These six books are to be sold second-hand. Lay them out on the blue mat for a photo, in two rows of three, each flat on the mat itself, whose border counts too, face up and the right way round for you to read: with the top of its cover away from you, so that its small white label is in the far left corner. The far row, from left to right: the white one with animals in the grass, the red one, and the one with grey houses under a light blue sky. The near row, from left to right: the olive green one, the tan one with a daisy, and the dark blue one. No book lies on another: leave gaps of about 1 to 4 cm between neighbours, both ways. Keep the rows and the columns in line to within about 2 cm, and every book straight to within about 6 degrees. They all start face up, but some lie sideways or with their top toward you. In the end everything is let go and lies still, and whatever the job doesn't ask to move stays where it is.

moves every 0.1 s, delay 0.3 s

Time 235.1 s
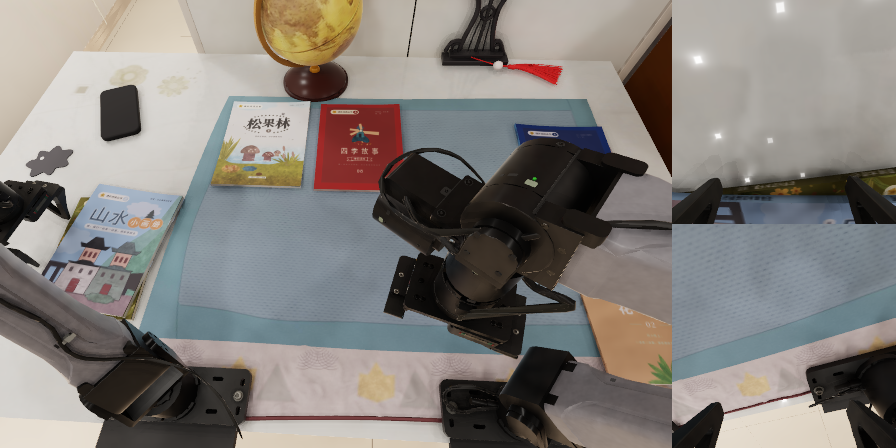C559 R529612284500600500593500463092 L374634327500600500520500598092

L510496498
L514496498
L517496497
L521496496
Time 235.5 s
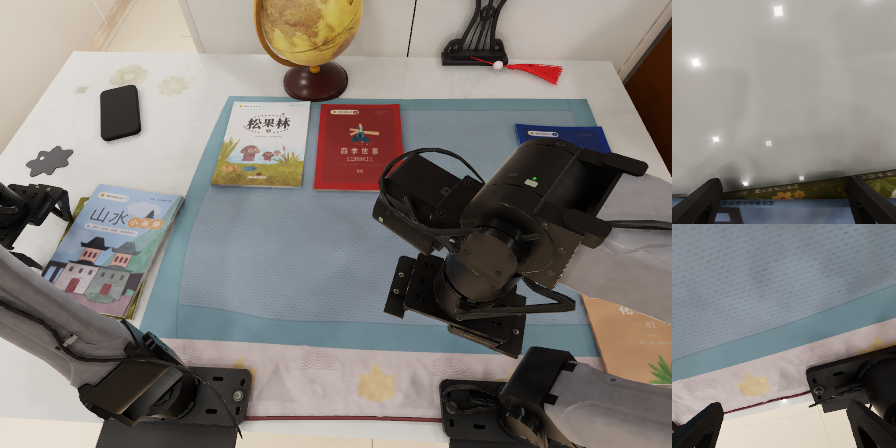C559 R529612284500600500593500463092 L374635327498600503520498598092

L524496496
L525496495
L527496494499499496500
L530497493499498495500
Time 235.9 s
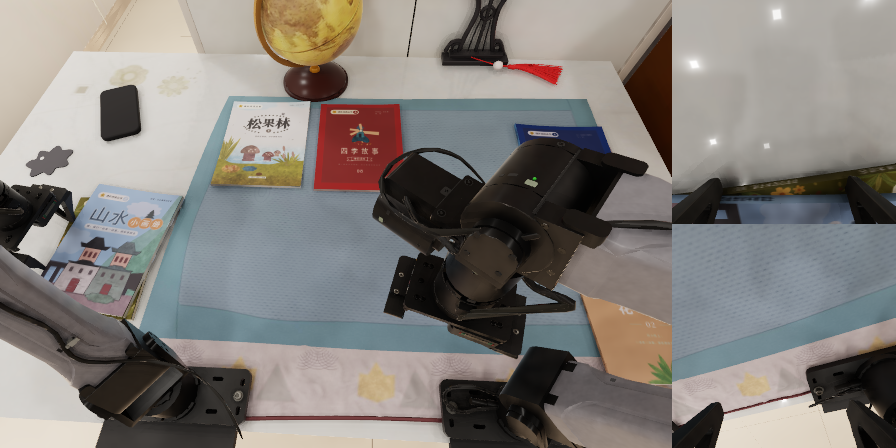C559 R529612284500600500593500463092 L376635327496600504519497598092

L533497492499498494500
L536498492499498493500
L535498492499497493500
L534498492500497493500
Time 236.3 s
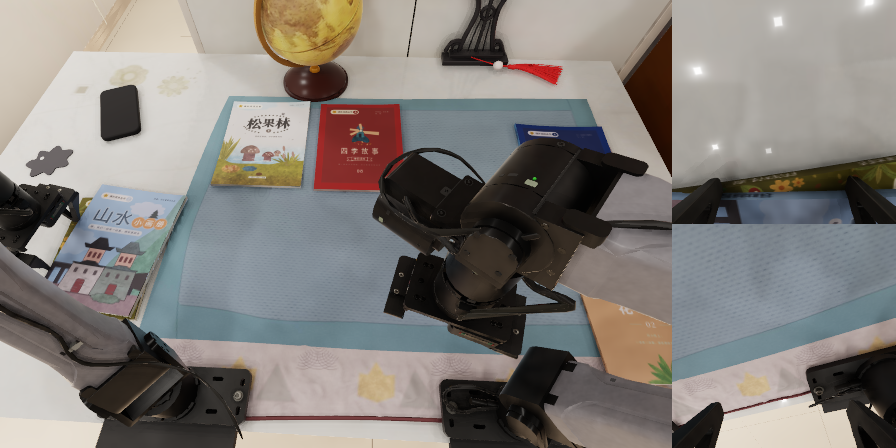C559 R529612284500600500593500463092 L380634327492600503520498598092

L534498492500497493500
L535498492500497493500
L535498493500497493500
L536498492500497492500
